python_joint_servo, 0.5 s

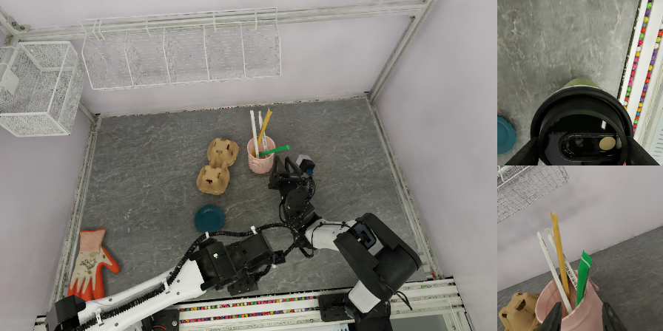R joints 32 104 33 68 30 28, 419 -140 156, 100 4 -4, 2 -89 -46, 35. L joints -68 90 74 -61 2 15, 118 -1 138, 4 -20 -98, -99 -12 -1, 71. Camera 54 -17 895, 43 -2 -90, -9 -100 -2
right.servo_j([0.559, 1.807, 0.581, 1.191, 0.520, 0.489])
right.gripper.move(0.035)
left.servo_j([-1.179, 1.574, 1.289, -1.068, 0.036, 0.263])
left.gripper.move(0.071)

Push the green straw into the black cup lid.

right.gripper.move(0.034)
left.servo_j([-1.168, 1.582, 1.291, -1.066, 0.044, 0.269])
left.gripper.move(0.067)
